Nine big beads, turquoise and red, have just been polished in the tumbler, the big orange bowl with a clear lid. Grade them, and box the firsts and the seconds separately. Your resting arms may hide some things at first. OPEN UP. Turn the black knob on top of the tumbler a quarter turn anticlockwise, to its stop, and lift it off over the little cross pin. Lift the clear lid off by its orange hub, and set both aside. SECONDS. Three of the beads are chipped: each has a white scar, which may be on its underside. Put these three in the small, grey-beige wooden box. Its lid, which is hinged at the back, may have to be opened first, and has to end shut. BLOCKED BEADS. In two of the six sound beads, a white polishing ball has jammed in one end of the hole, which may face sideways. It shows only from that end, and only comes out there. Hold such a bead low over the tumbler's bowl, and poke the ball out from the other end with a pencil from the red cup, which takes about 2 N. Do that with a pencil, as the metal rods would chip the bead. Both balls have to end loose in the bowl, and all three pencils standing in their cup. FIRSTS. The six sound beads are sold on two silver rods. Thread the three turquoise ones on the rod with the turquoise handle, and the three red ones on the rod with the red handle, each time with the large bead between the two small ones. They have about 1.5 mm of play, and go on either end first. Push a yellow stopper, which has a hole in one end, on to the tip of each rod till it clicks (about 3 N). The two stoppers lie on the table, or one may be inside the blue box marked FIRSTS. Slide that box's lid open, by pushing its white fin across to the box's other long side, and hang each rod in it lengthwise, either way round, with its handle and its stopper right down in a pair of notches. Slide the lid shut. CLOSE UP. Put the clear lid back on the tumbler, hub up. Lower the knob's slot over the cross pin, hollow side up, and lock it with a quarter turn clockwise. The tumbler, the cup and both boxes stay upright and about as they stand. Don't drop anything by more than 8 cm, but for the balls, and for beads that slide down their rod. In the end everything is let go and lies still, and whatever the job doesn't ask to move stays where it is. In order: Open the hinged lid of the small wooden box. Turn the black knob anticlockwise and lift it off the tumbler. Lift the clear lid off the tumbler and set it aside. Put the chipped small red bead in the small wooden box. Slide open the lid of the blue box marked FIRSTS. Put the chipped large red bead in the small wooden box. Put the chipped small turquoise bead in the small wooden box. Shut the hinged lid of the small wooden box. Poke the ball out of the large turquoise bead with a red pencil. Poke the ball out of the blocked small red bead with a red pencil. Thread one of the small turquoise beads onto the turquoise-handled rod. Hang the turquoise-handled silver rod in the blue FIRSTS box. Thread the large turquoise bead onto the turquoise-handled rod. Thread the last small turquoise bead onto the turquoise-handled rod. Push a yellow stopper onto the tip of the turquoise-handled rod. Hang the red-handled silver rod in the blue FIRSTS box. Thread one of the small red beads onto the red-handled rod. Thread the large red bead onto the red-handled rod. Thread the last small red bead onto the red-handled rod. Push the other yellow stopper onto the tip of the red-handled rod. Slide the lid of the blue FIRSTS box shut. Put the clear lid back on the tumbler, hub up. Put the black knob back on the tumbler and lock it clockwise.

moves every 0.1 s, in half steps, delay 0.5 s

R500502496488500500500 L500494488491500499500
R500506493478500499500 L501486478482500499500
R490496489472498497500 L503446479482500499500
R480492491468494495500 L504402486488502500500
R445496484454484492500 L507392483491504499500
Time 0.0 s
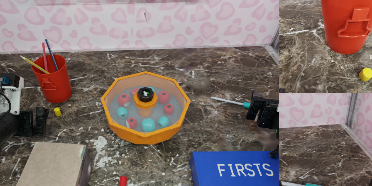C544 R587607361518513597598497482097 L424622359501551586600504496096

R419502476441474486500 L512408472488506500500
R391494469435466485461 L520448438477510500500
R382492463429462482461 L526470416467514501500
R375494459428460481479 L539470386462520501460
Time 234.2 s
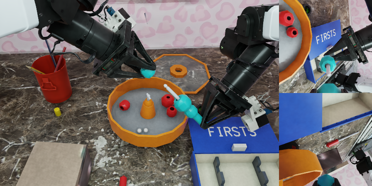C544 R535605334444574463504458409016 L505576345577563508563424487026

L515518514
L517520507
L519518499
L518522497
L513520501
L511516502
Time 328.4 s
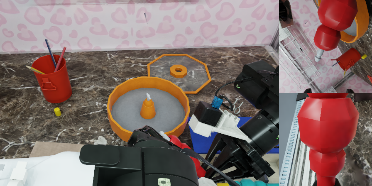C544 R529600301428559464489540591016 L499574304496544590460581458037

L427522557514450429500
L435530559513450426500
L440540562513452426500
L445546565511452425500
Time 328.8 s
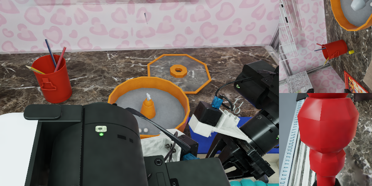C544 R529600301428559464489540591016 L485573311484544589500590456032

L451554568511454425500
L453560572512454424500
L458568575515454423500
L461572579515454423500
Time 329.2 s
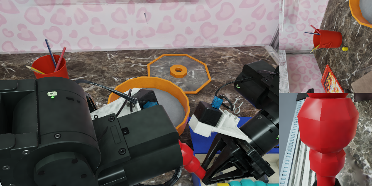C544 R529600301428559464489541591016 L473577320474546585540585467032

L464578585518454422500
L468586590517456424500
L471600592515456427500
L473604593516458428500
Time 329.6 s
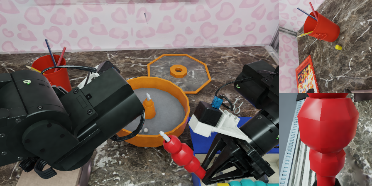C544 R529600301428559464489540591016 L462587331467552579573567485032

L472604590516458433500
L468604586514458436500
L469590565508466454500
L468576546505474468500
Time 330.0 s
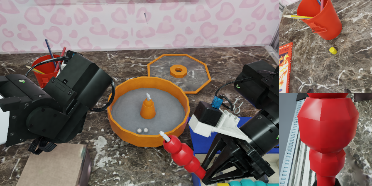C544 R529600301428559464489541591016 L453600344466560572592538512032

L483538529505484480500
L493512519507492488500
L500496512509498493500
L498492511507498495500
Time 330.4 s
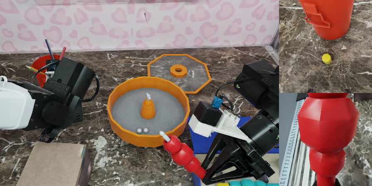C544 R529600301428559464489541591016 L446618356467568565593511535032

L498494508
L495494504
L495496504
L495496501
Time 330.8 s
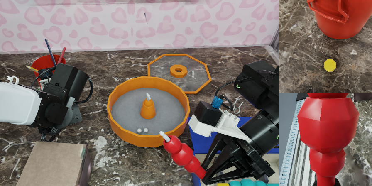C544 R529600301428559464489541591016 L443627360468572562590503544032

L496498500
hold
hold
hold
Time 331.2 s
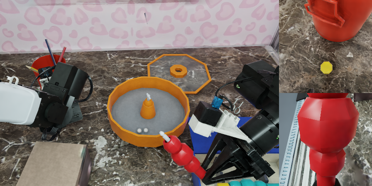C544 R529600301428559464489541591016 L444626361469571563590500544032

hold
hold
hold
hold
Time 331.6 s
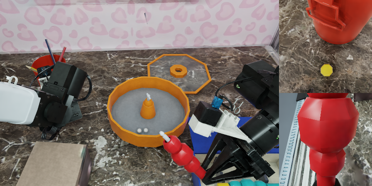C544 R529600301428559464489541591016 L443626361469571563590499544032

hold
hold
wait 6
L494510510
L491520520
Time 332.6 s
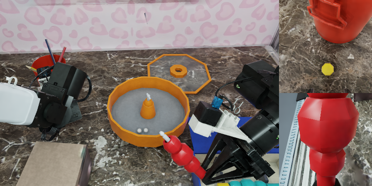C544 R529600301428559464489541591016 L443626361469571563590499544032

L492520521
L494530522
L499534522
L500532523
L501528522
L504524521
L503522523
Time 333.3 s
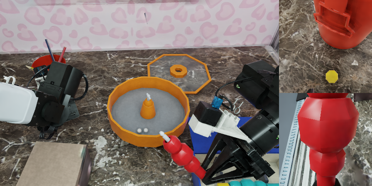C544 R529600301428559464489541591016 L441626362468570564589499546032

L503522523
L504522525
L505518524
L508512521
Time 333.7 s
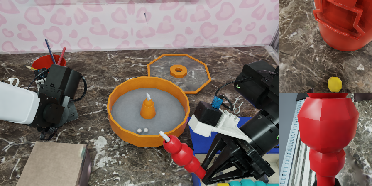C544 R529600301428559464489541591016 L439630364468571563589499546032

L509508519
L510508518
L510508515
L508510514
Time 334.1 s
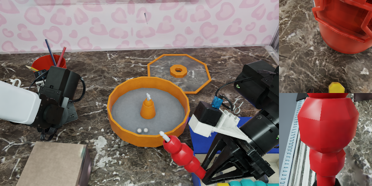C544 R529600301428559464489541591016 L438632365468571563589500546032

L507508511
L505504507
L502500504
hold
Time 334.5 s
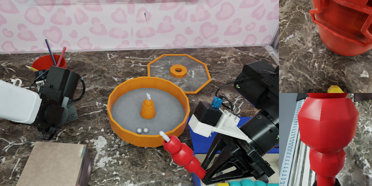C544 R529600301428559464489541591016 L438633366468571563589499546032

hold
hold
L498502496499500502475
L497504494496498502475
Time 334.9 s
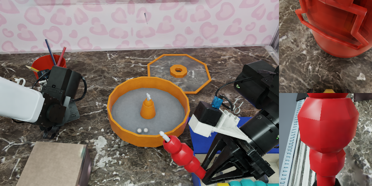C544 R529600301428559464489541591016 L439634368469571563590499545032

L504490474496498502488
L508476454494496503492
L517456431492496502492
L524438415493496500492
L534432406491496492490
